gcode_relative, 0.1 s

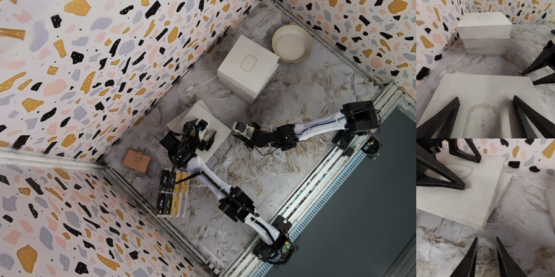R 396 41 60, 77 24 -59, 30 -95 1, 30. L 513 116 102, 5 -88 -47, -100 -6 0, 89. Camera 367 282 1164, 10 -13 -99, -79 -62 0

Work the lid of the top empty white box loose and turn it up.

T1 G91 G1 X0.0 Y0.0 Z0.0 A0.0 B0.0 C0.0 S29.8
T2 G91 G1 X0.3 Y-0.1 Z-1.3 A0.1 B-0.1 C0.2 S89.6
